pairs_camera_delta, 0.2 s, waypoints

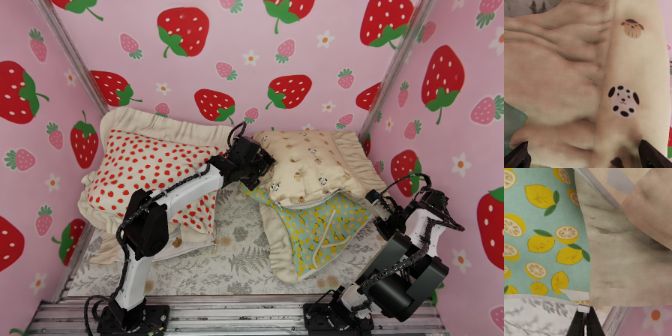R 418 181 827, -12 17 98, 82 -54 20, 4. L 49 9 892, 54 4 84, 57 -75 -34, 93. Camera 876, 0 -63 -78

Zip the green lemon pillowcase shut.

R: position x=+0 y=+0 z=+0 grip=-4 | L: position x=-3 y=-33 z=+5 rotation rx=+11.6 ry=-1.2 rz=+5.5 grip=+1
